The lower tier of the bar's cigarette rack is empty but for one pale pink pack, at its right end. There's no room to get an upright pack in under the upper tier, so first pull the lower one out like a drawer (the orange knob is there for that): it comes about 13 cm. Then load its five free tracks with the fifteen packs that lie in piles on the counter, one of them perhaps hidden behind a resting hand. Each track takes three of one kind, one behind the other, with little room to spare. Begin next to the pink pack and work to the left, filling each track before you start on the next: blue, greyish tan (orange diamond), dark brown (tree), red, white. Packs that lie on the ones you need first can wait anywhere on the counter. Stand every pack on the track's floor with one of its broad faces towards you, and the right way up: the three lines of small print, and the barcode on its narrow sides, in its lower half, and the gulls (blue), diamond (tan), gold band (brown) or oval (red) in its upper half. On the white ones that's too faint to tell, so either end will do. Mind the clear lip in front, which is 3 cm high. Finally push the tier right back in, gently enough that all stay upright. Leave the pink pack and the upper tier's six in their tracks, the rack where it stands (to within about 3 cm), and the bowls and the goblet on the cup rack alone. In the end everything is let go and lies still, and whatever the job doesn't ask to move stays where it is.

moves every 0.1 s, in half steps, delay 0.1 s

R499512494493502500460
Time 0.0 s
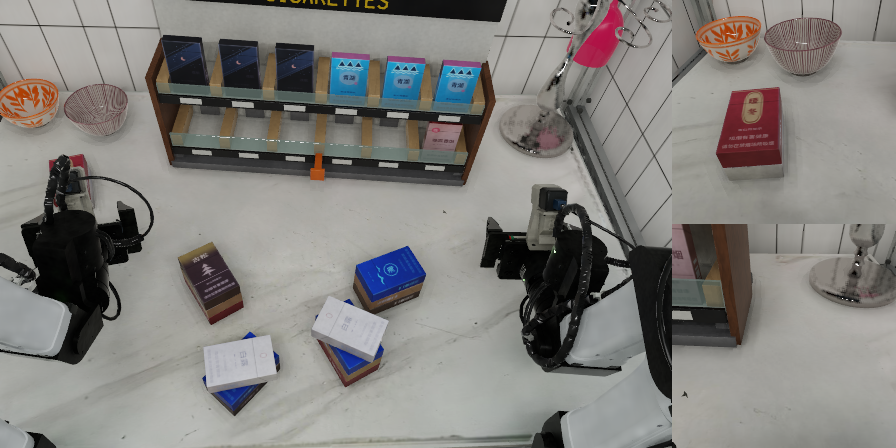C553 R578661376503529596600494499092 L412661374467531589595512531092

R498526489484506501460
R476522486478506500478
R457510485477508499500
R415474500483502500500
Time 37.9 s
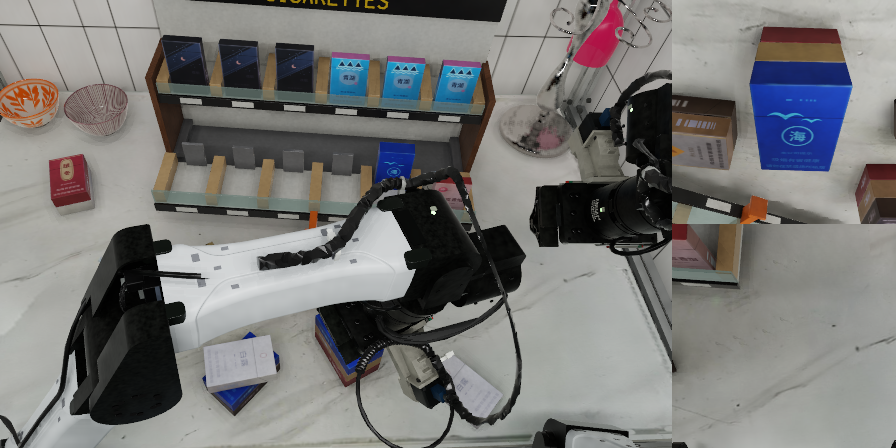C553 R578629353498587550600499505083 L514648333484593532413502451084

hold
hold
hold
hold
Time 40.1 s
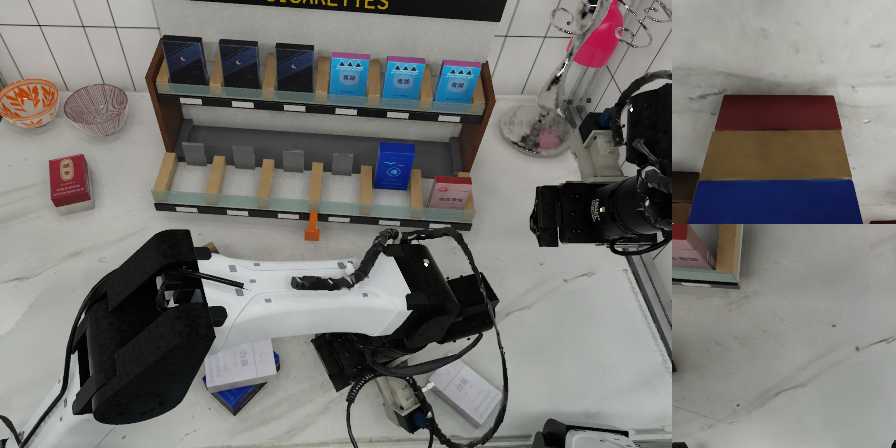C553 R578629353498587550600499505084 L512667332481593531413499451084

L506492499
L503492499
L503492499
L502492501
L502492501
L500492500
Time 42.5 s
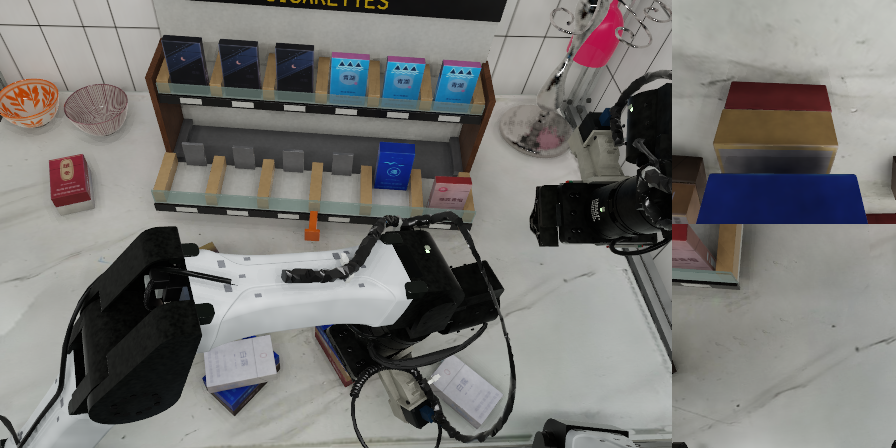C553 R578629353498587550600499505084 L513661331484595526416501445049

L506464533465428473490
L510480538463424469490
L517492543462422467490
L526498547466422462490
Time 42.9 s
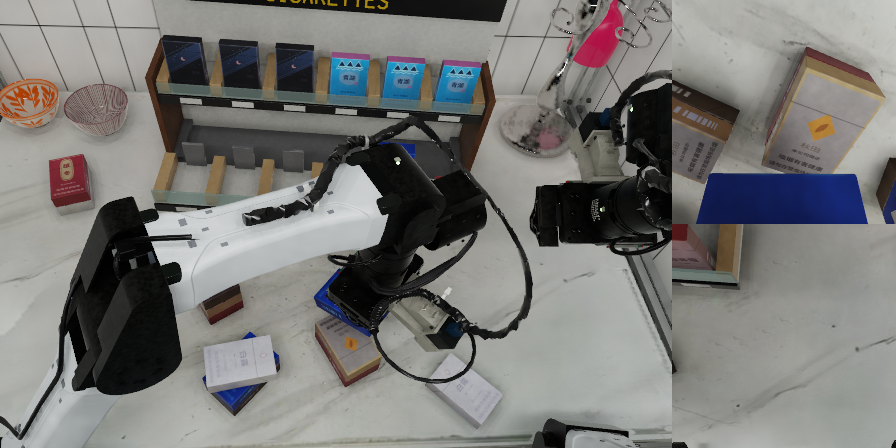C553 R578629353498587550600499505084 L513651340497599511440507420049

L536494554470422455490
L545486565478422448490
L553474575485422444490
L551458581492422438490
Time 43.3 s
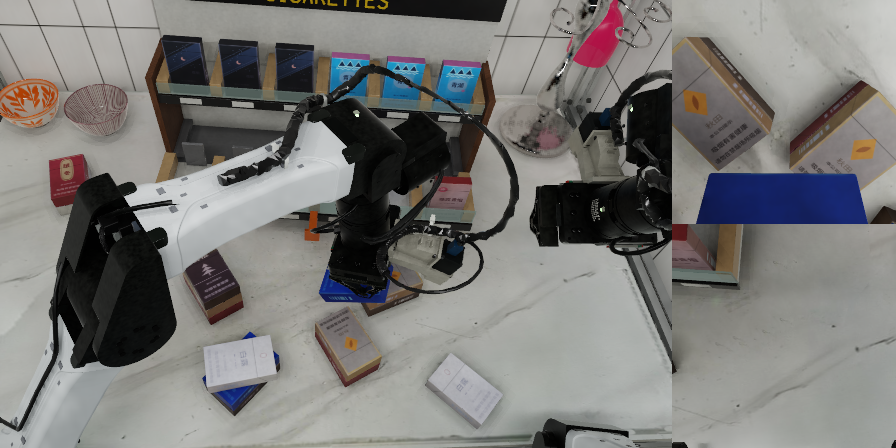C553 R578629353498587550600499505084 L513650348512599501472505404049

L552440587499420434490
L550426593507420430490
L550418600513418429490
L546418602517418429490
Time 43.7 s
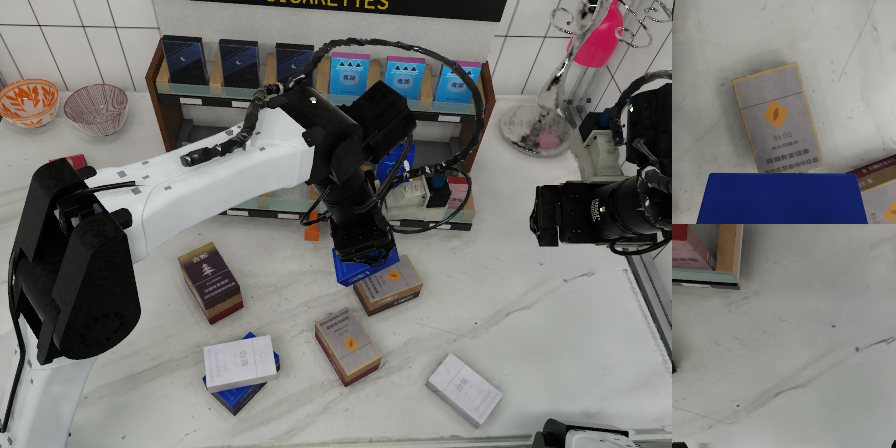C553 R578629353498587550600499505084 L514647358536593510517504402049

L542420604520418429490
L536420603526416431490
L529416605531414434490
L523412604537412436490
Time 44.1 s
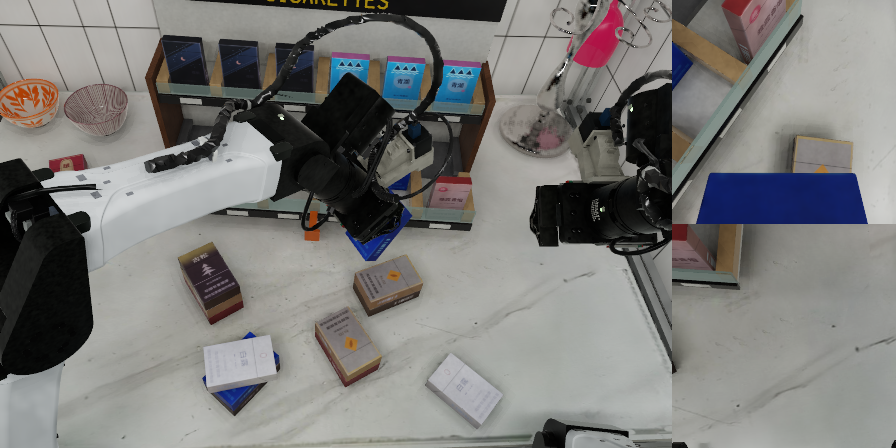C553 R578629353498587550600499505084 L517643367550580533554501416049

L517408602543410437490
L514414590545412441490
L507416585547412445490
L500418580551412450490
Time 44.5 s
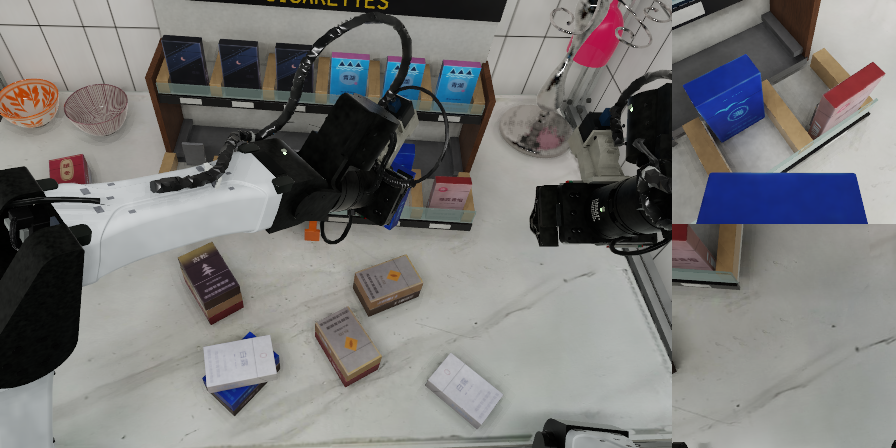C553 R578629353498587550600499505084 L519640375547565559579498439049

L497428575552410456490
L506462569547418464490
L516484565542426471490
L522502564534442479490
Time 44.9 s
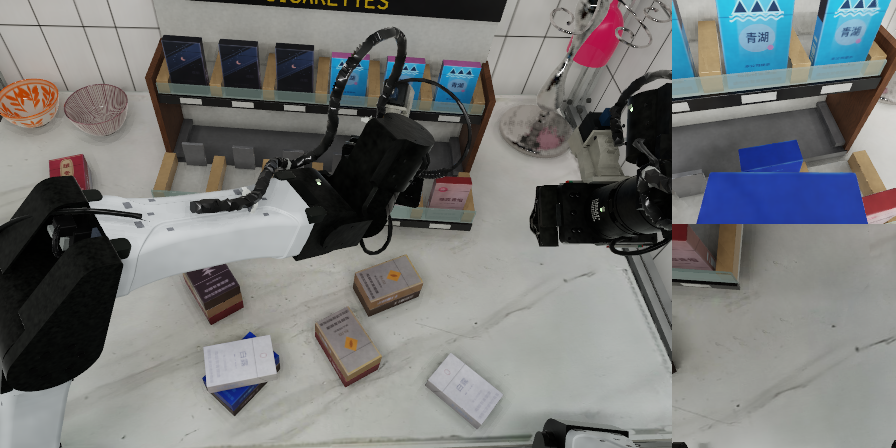C553 R578629353498587550600499505084 L523633382527540588596494474049

L523514562527456485490
L511528558518470491490
L501542552509480497490
L494540540504486501490
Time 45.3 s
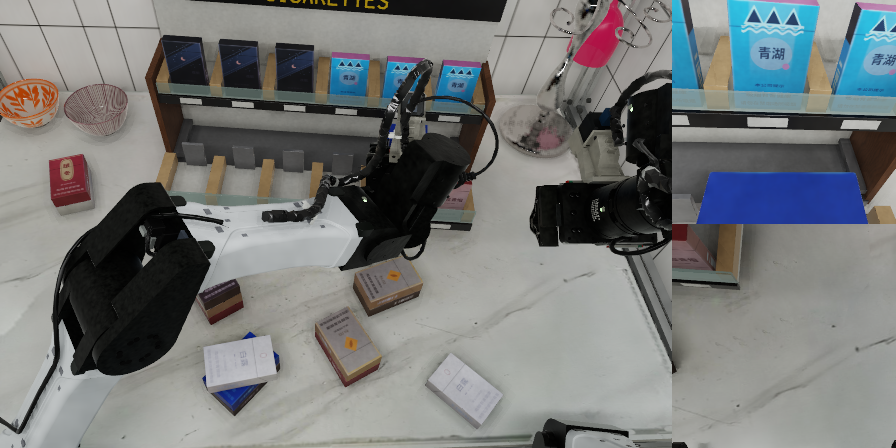C553 R578629353498587550600499505084 L527638389512531594599493490049

L492530533502488501490
L493514527504490498490
L495508521504492498490
L498508518504492498490
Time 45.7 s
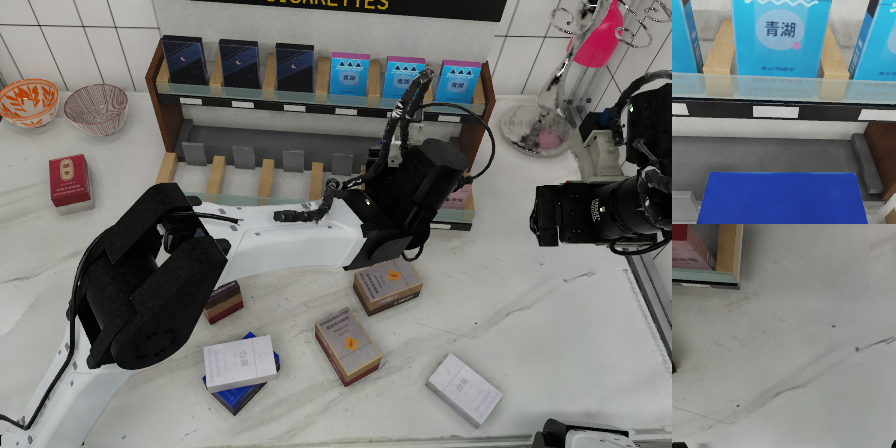C553 R578629353498587550600499505084 L527642391509532594600495492049

L498508518504492498490
L498508518504492498490
L498508518504492498490
L497508515504494498490
L498506511504494498490
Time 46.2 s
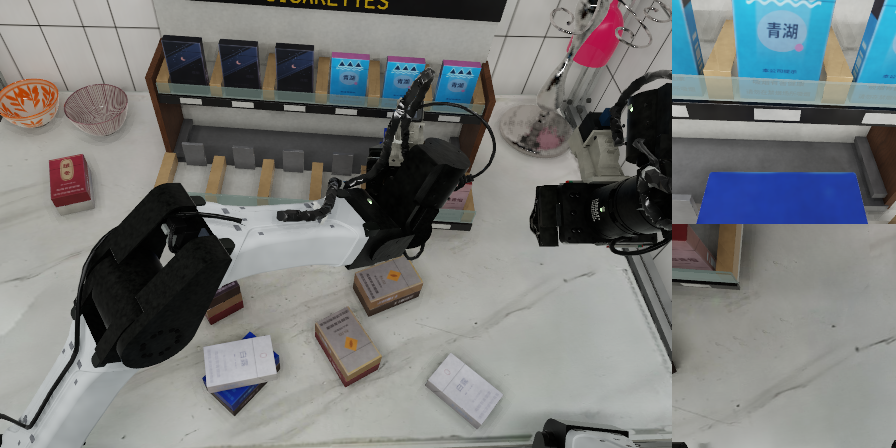C553 R578629353498587550600499505084 L526643392508531595600495493049

L498498506
L503492502
L503492499
L503494499
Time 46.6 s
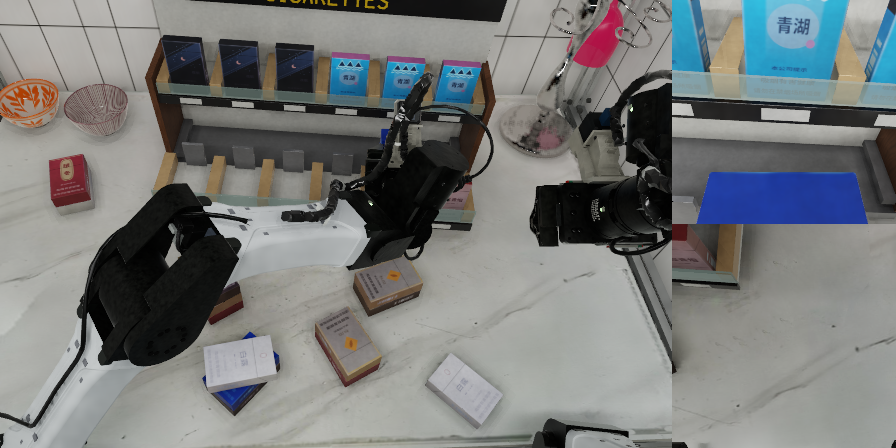C553 R578629353498587550600499505084 L526644393505530595600495496049

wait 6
L501504496
L500508493
L500514493499502502490
L497520493498502503490
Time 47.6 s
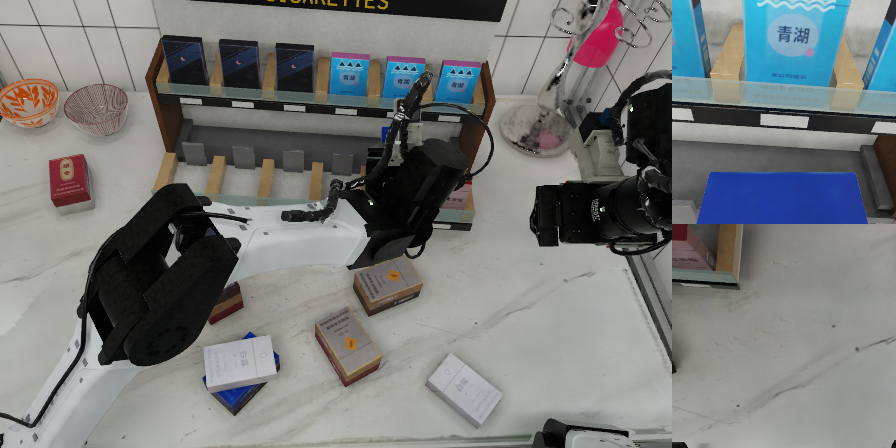C553 R578629353498587550600499505084 L526643394506529595600494496049

L498534492495502507490
L498546492493502510490
L500558493492502512490
L500572493491502513490
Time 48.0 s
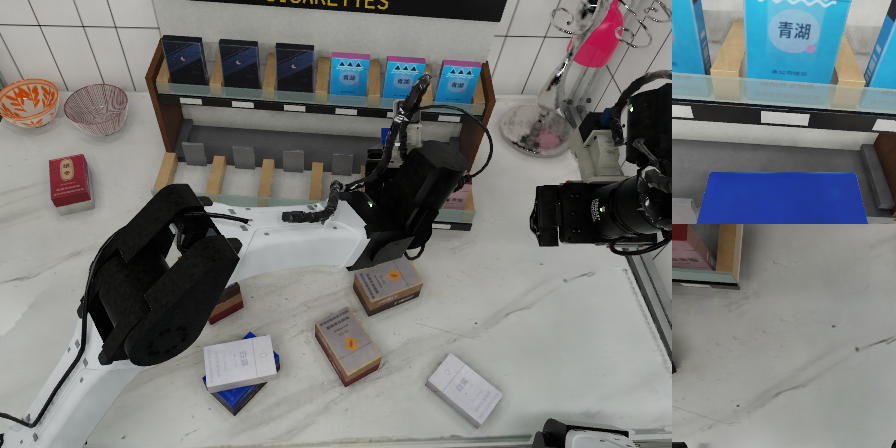C553 R578629353498587550600499505084 L526644394505529595600494496049

L499578497490502515490
L498576499488502514490
L497560501490502510490
L499542502492502509490
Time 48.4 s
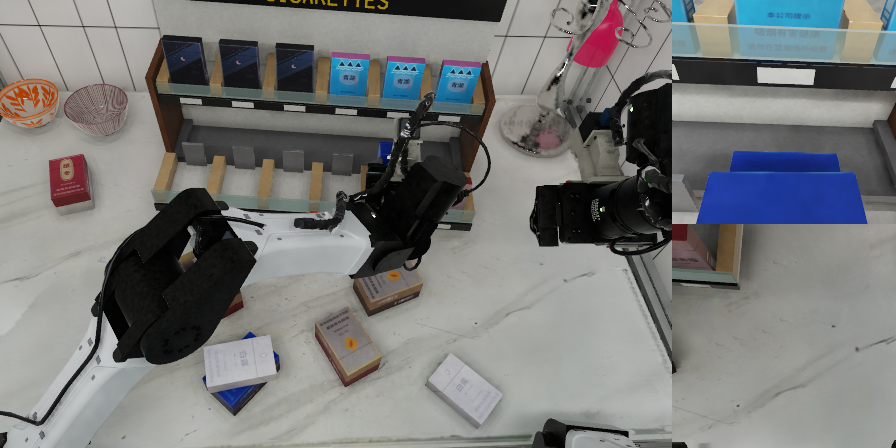C553 R578629353498587550600499505084 L526652394504532595600498496049

L500526500495502507490
L501516498497502505490
L500512500
L501512498
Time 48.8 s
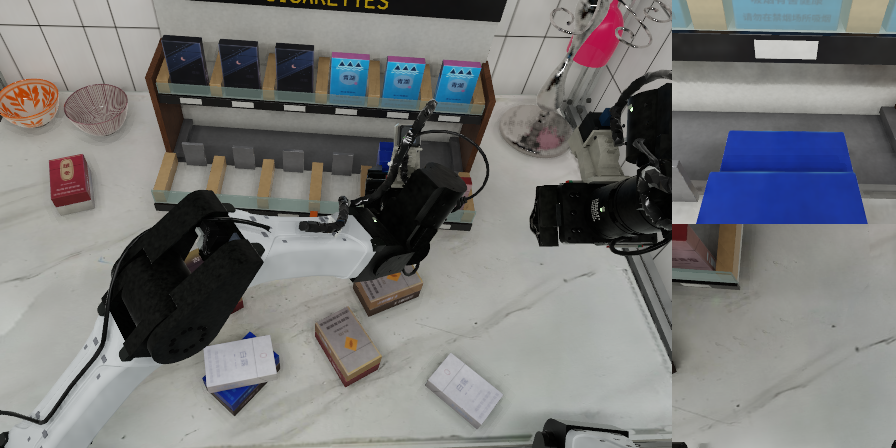C553 R578629353498587550600499505084 L526656393503534594600501496049

L501510498
L501510498
L501510498
L501508498
L500504500
hold
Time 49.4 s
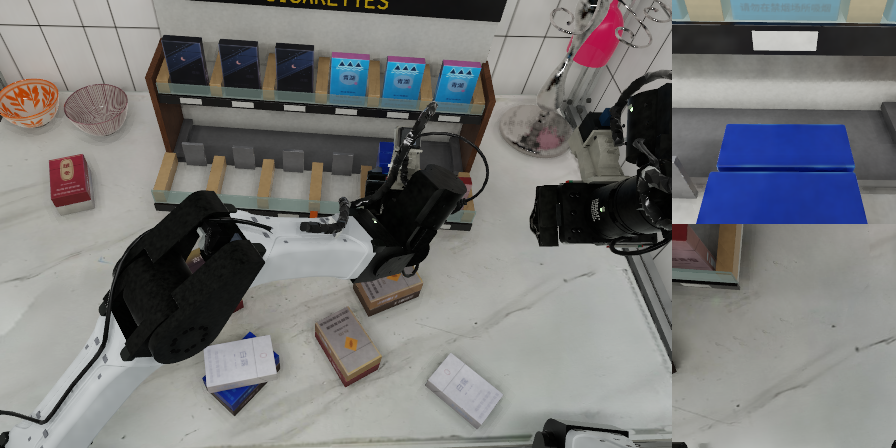C553 R578629353498587550600499505084 L526657393503535594600501496049

hold
hold
hold
L500498500500500500525
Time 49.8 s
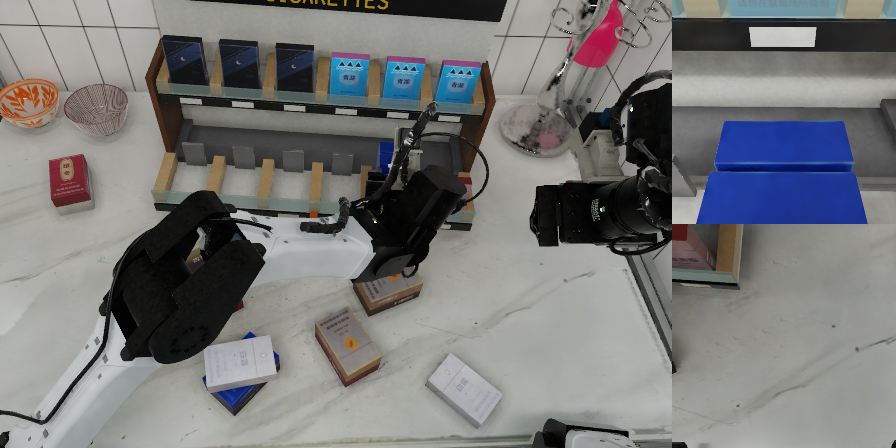C553 R578629353498587550600499505084 L526657393504535593600502495049

L500498500500500500525
L500498500500500500517
hold
hold
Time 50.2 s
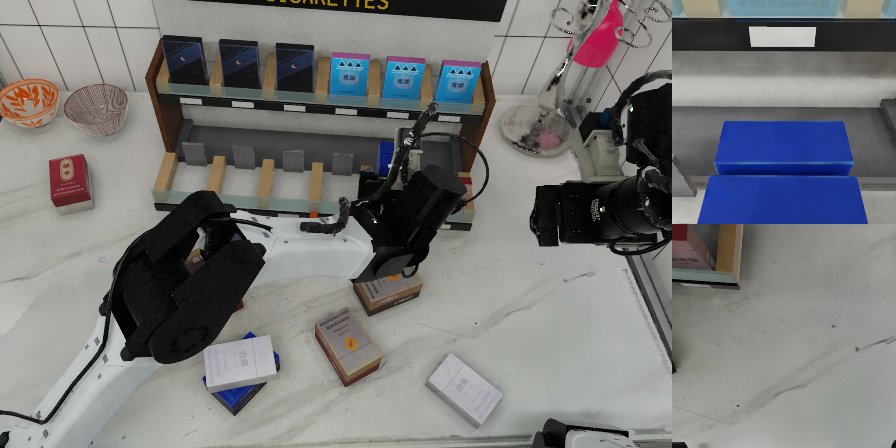C553 R578629353498587550600499505084 L526657393504535593600502495072

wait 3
L499496502
L499492502
L499480497499502497500
L500470493497506498500
L501446477488514496500
L502420462478524497500
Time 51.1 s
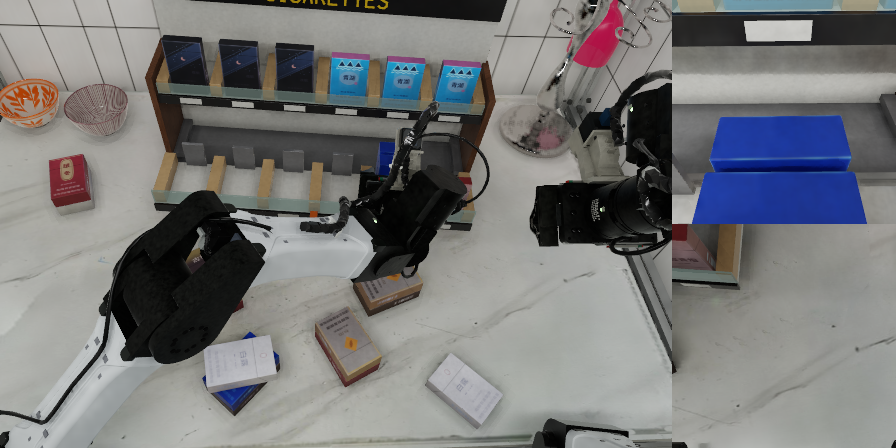C553 R578629353498587550600499505084 L526658393505538593600503493072

L494390438469536496500
L488376422462546496500
L468404402458554500500
L448448392455560508500
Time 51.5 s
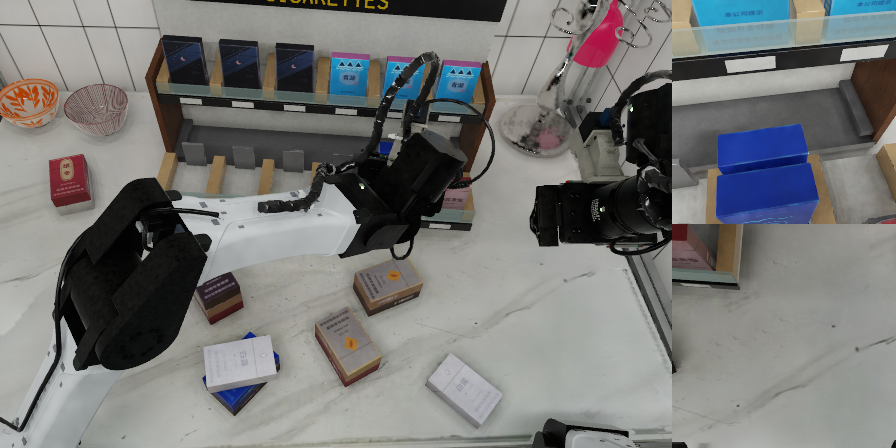C553 R578629353498587550600499505084 L526642386521549585597500476072

L421508378451562522500
L410540370451564529500
L398550362452564535500
L393546356453564536500
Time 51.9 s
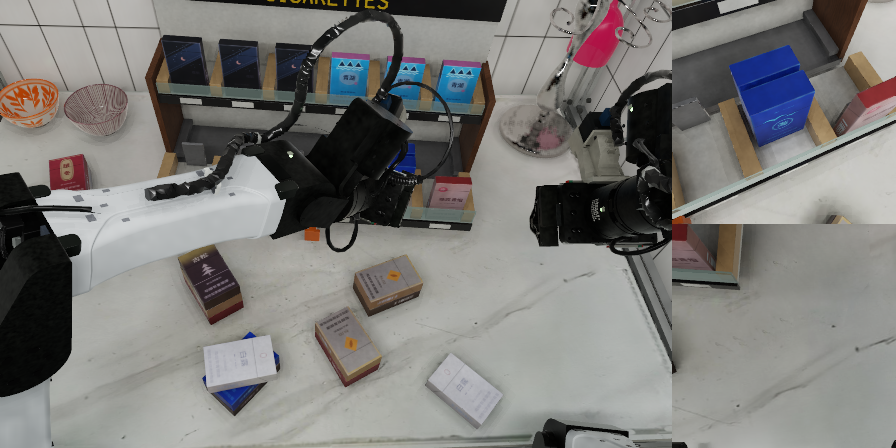C553 R578629353498587550600499505084 L513639370536569563587500451072

L394532354455562537500
L394526354456560540500
L399522357458560544500
L400522360460560548500
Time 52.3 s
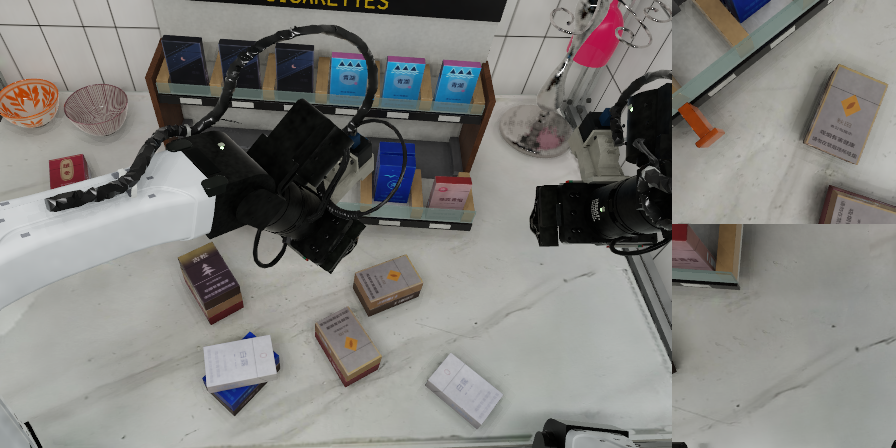C553 R578629353498587550600499505084 L497641353535586537570502429072

L398522366462562552500
L399516375466562552500
L411508390474560548500
L419504403482558544500
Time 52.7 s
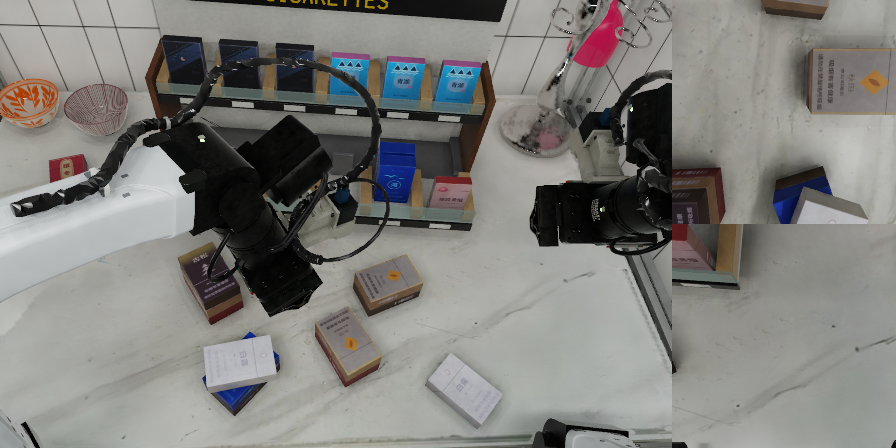C553 R578629353498587550600499505084 L484645338518597513547503412072

L433512417487550537500
L441522430490540532500
L448530445492526526500
L452536453491518520500
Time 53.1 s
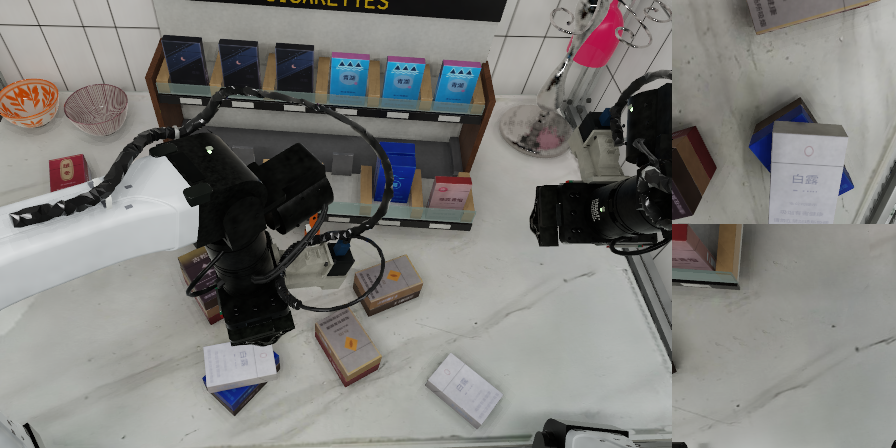C553 R578629353498587550600499505084 L477647329505600503524502403072

L466520469494510513500
L476508479498506506500
L481498485
L484498484
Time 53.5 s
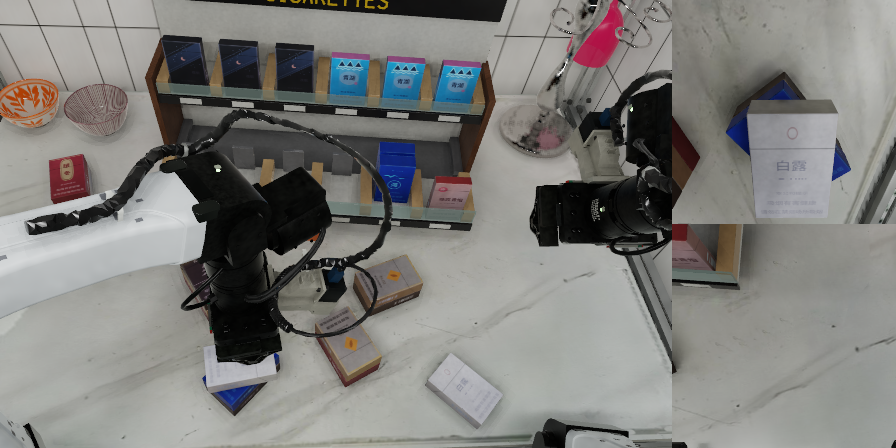C553 R578629353498587550600499505084 L475650326499600500519500402072

L484498484
L486498485
L488496489
L492498494
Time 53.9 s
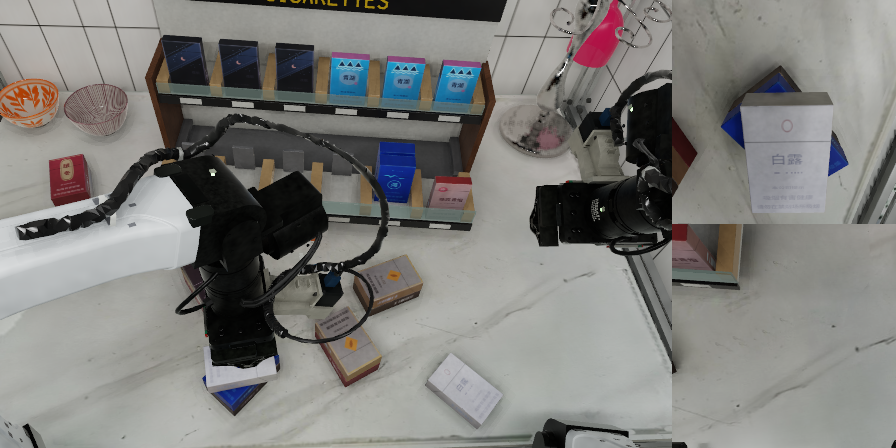C553 R578629353498587550600499505084 L473650325499600501518501402072

L493500495
L493502495
L495502497
L498500496
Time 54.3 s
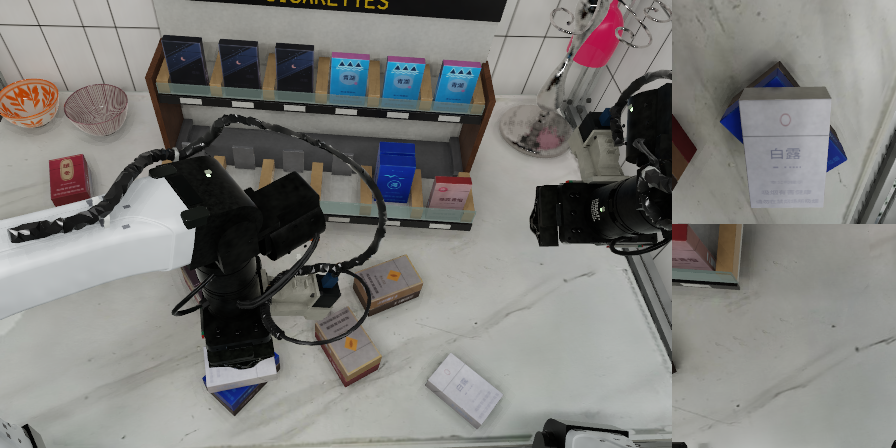C553 R578629353498587550600499505084 L473650325498600501518501402072

hold
hold
hold
hold
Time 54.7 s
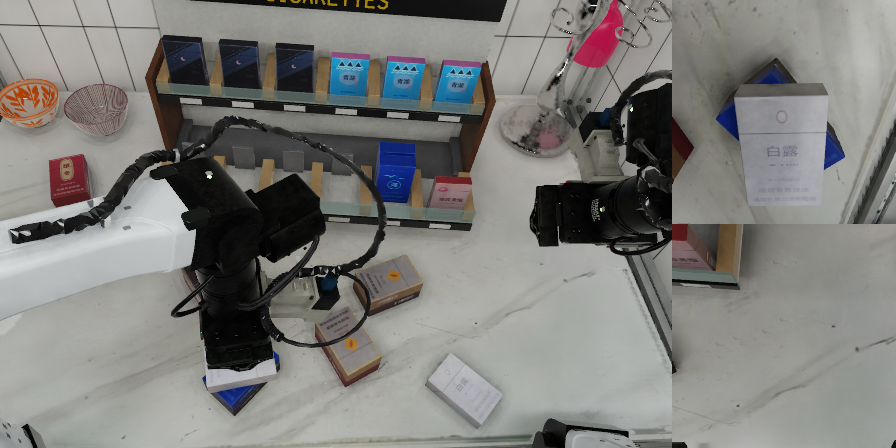C553 R578629353498587550600499505084 L472650324498600500518501402072

L507502507502498497511
L512506511503498495511
L520524514506496492506
L523542516507494490500
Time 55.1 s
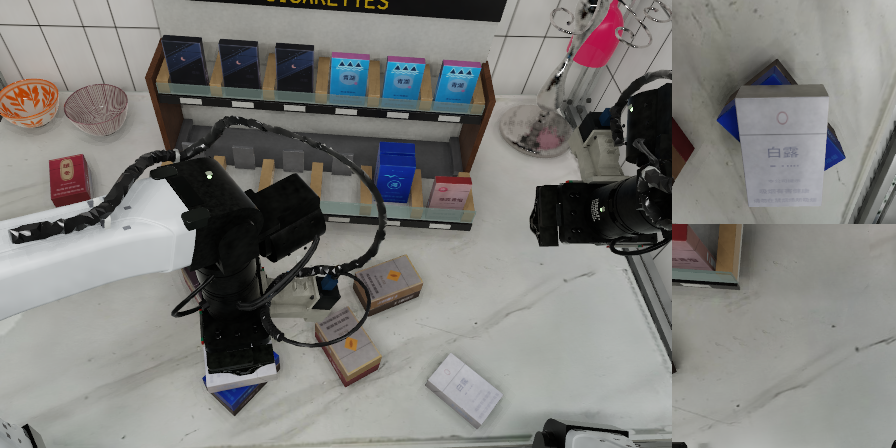C553 R578629353498587550600499505084 L473650325498600501518501402083

L516566511506494492500
L513576509503494495500
L510574507502496497500
L508566506501496498500
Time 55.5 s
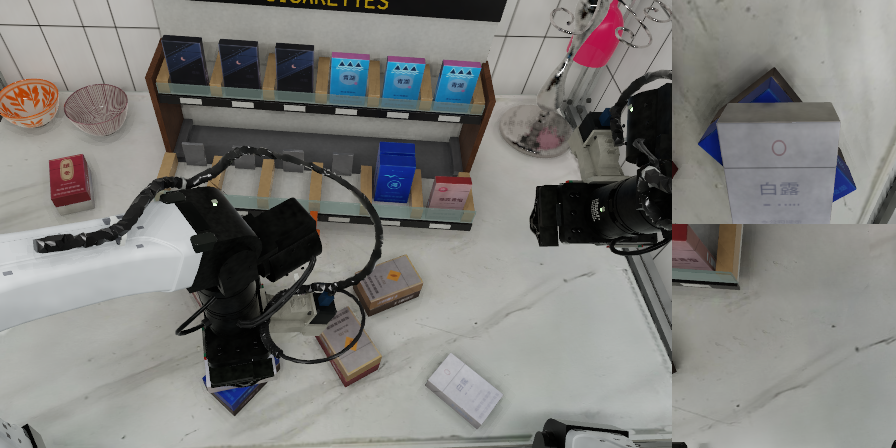C553 R578629353498587550600499505084 L472658324498600501518501402083

L508552506500496500500
L505540503499496502500
L507526505
L507520505
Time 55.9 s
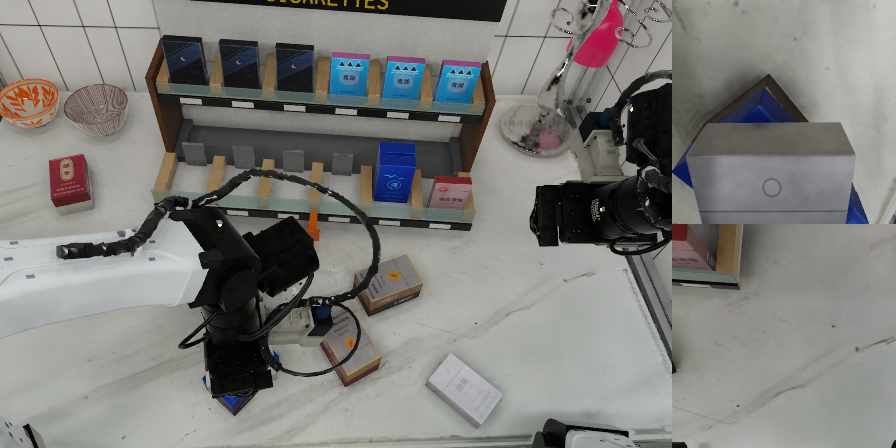C553 R578629353498587550600499505084 L472666323498600501519501402083

L507516505
L505516503
L505516503
L505516503
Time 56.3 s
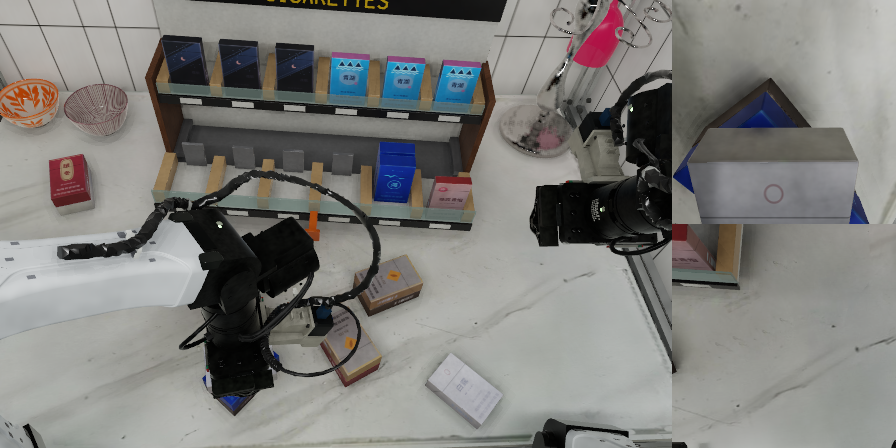C553 R578629353498587550600499505084 L472666324499600501519501402083

L503514502
L502508501
hold
hold
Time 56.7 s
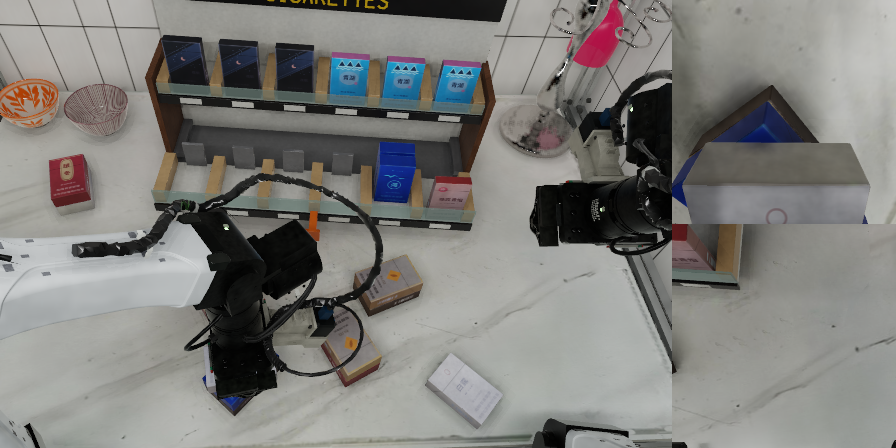C553 R578629353498587550600499505084 L472668324498600501520501402083

hold
hold
L498500499499500502460
L498500499499500502460
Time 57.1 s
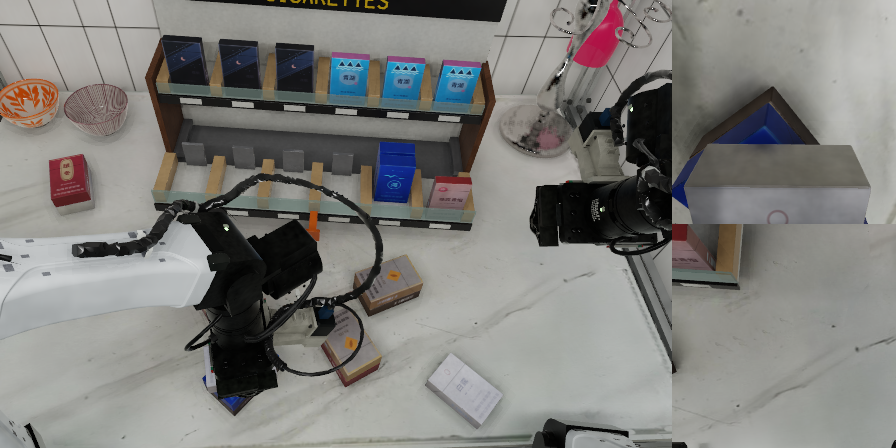C553 R578629353498587550600499505084 L472668324498600501520501402074

L500500500499500502476
L500500500499500502493
L500498500500500500493
L500498500500500500493
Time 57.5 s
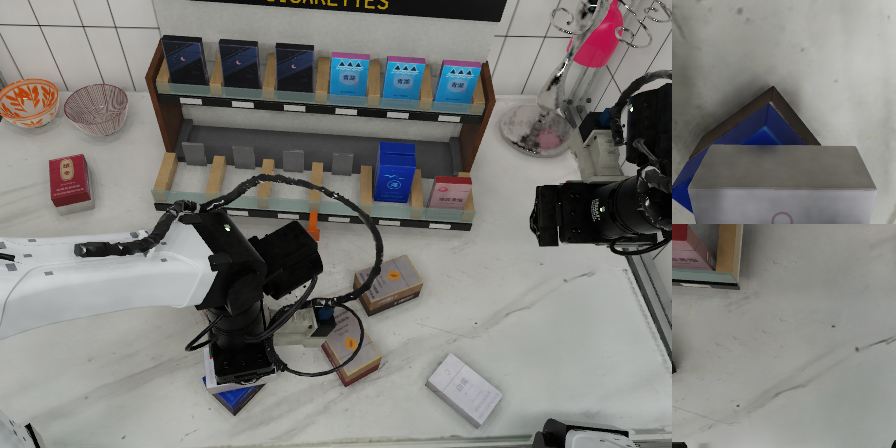C553 R578629353498587550600499505084 L472668324498600501520501402049

L496494495499500502490
L491492492497500505490
L483476493495500504490
L476462493495498504490
L458442508497494498490
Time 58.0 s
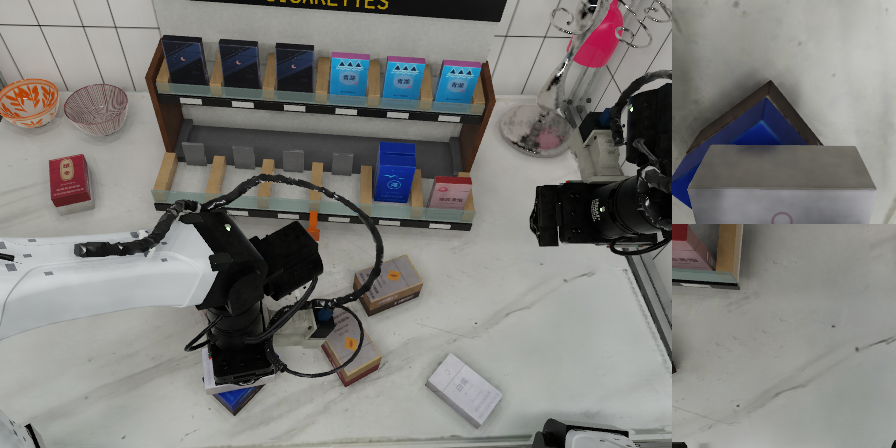C553 R578629353498587550600499505084 L471667323495600500520501402048

L446424521501490491490
L423420549509480484490
L407426565512478479490
L390458582514472483490
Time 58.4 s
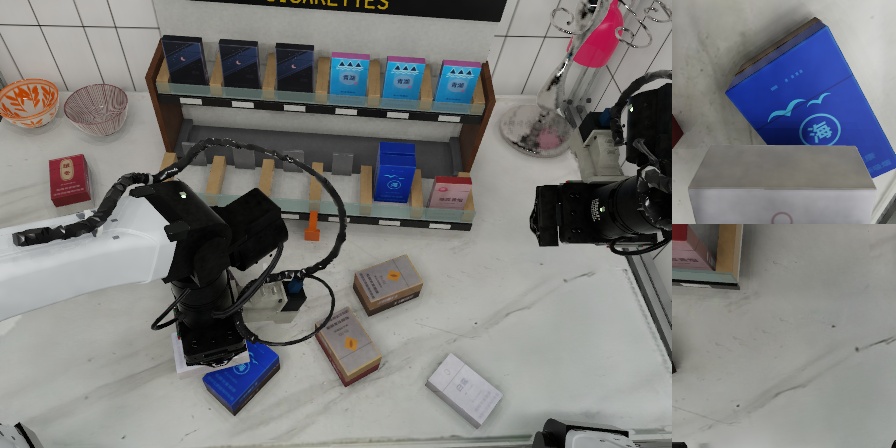C553 R578629353498587550600499505084 L461659328497600500531501405048

L382486591514468487490
L379522591510466492490
L380542592511464495490
L394562590507466497490
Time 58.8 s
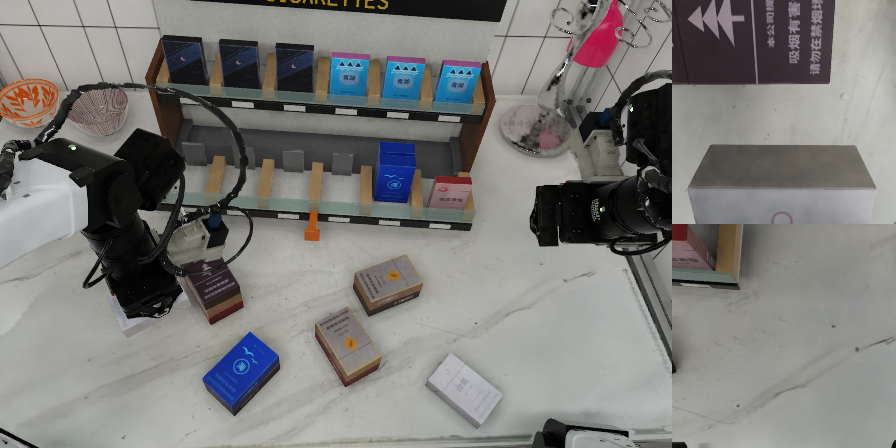C553 R578629353498587550600499505084 L439658341500600505554504416048

L405572588506468499490
L433574573503476499490
L450570558506484499490
L475556533503492499490
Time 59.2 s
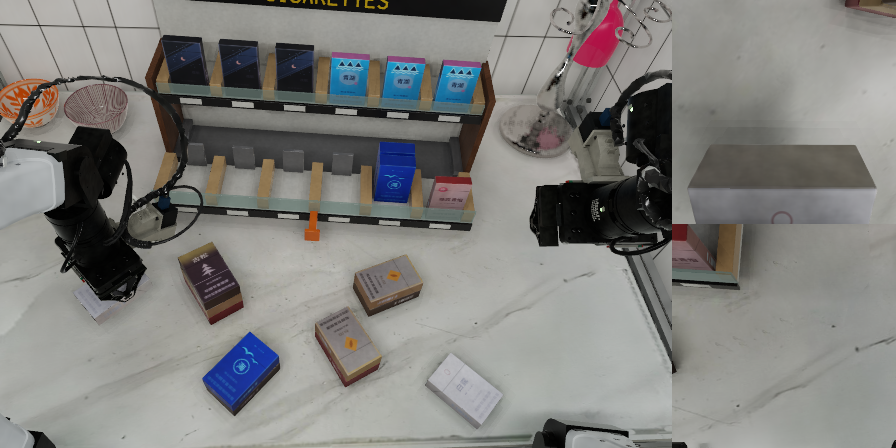C553 R578629353498587550600499505084 L423670351498600501570502429049

L485546514503498499490
L493530503501500498490
L494522498500502500490
L494510501
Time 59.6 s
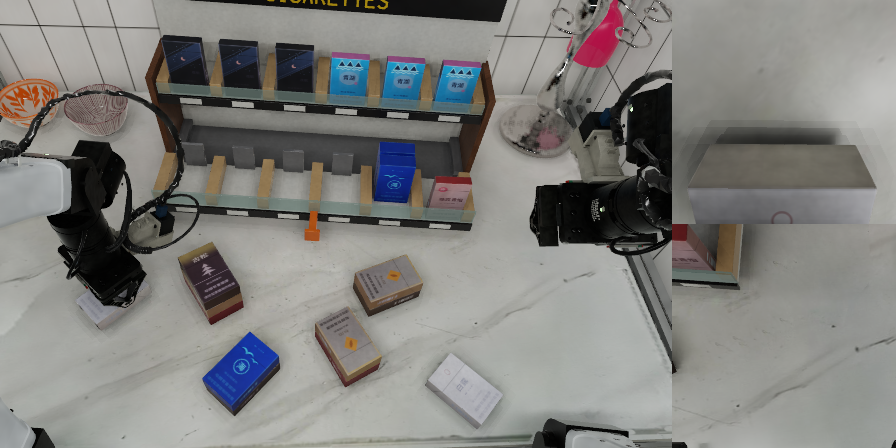C553 R578629353498587550600499505084 L422678352498600499572501431049

L495506504
L495504504
L495502504
L494502501
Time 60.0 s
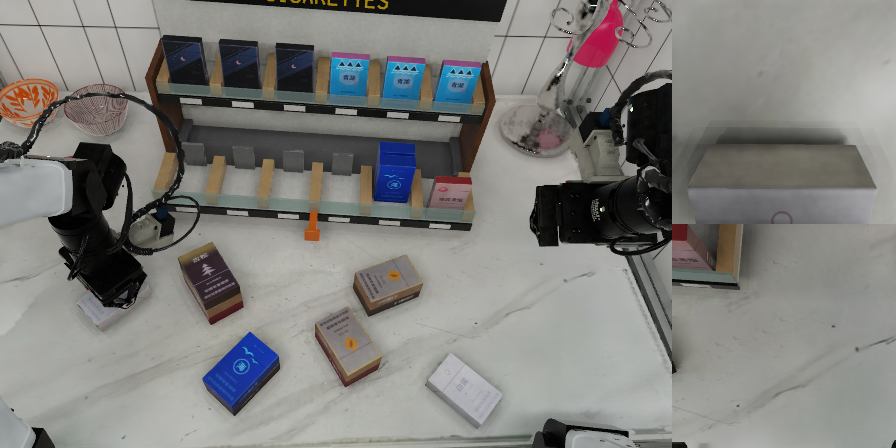C553 R578629353498587550600499505084 L421678352498600499572501431049

L494502501
L494502501
hold
hold
hold
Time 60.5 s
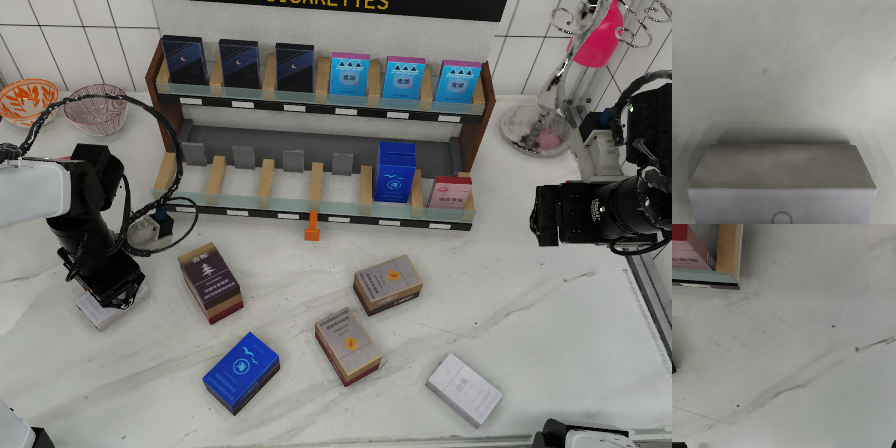C553 R578629353498587550600499505084 L421679352498600500572501430049

hold
hold
L500498500501498498536
L500498500501498498536
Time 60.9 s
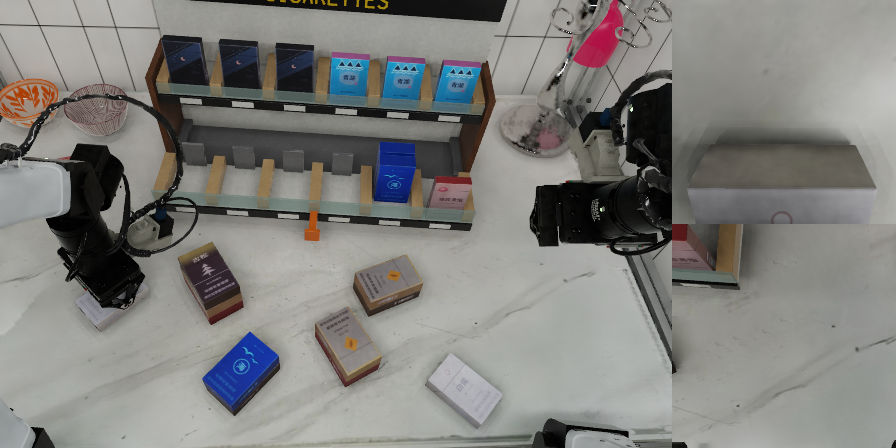C553 R578629353498587550600499505084 L421679352498600500571502430054

L502498501501498498523
L503498502
L503498502
L503498502
L503498499
L503498499
L503494492497500501500
L502490487493500500500
L504468473489496502500
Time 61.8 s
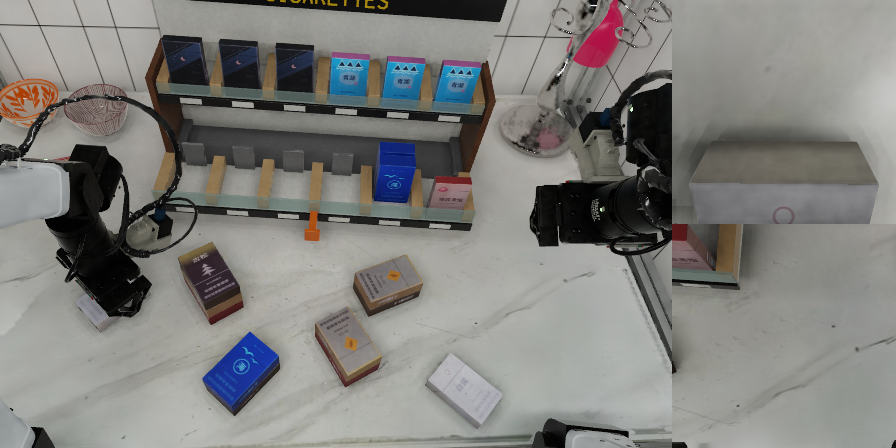C553 R578629353498587550600499505084 L420679352498600500572501430083

L508448464485492504500
L527414460485486507500
L544390460486480513500
L578390447484480516500
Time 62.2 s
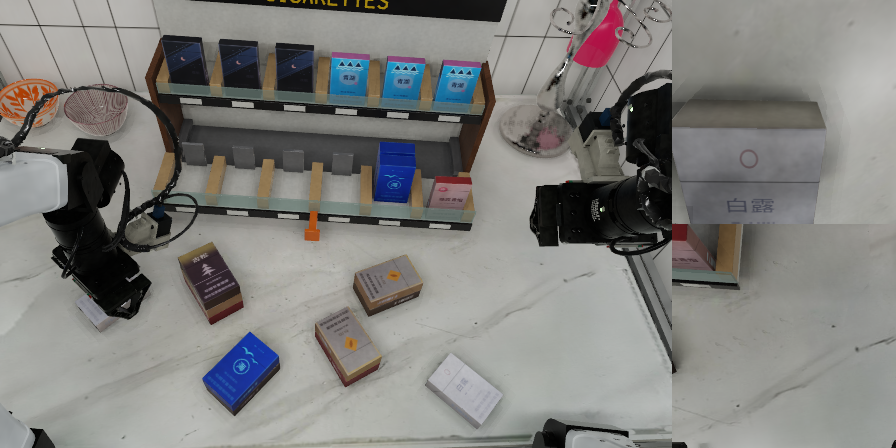C553 R578629353498587550600499505084 L423672348497600494574499433083

L600400433482478519500
L620424415475480522500
L624438408474480523500
L630452414476484525500
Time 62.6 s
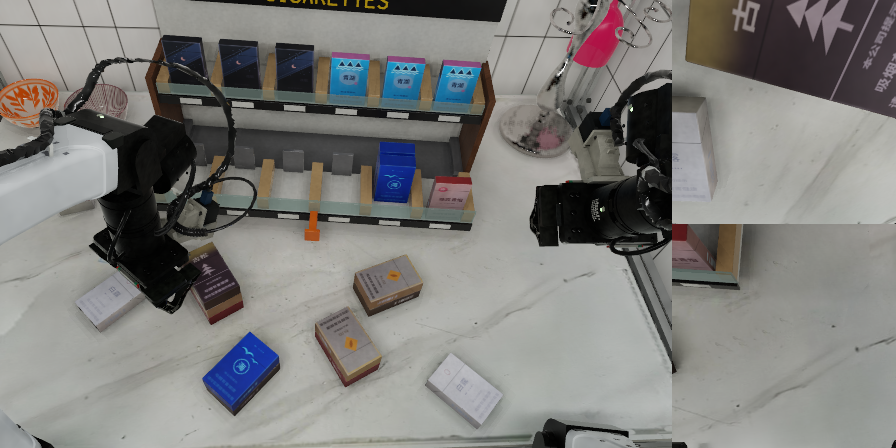C553 R578629353498587550600499505084 L444657341493599490575499434083

L632466421476488525500
L622488436481492521500
L606502449483494517500
L564516464487494515500
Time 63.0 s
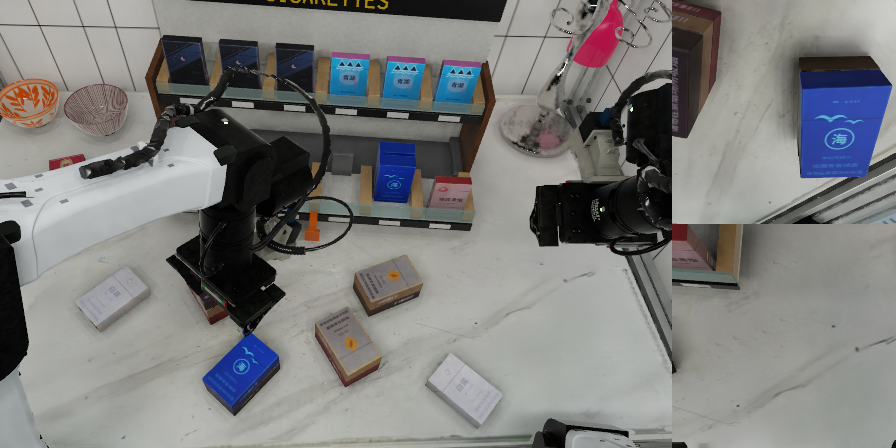C553 R578629353498587550600499505084 L468652331486598484573499432083

L536522476490494515500
L507516486494494513500
L500506493496496509500
L499500494497498508500
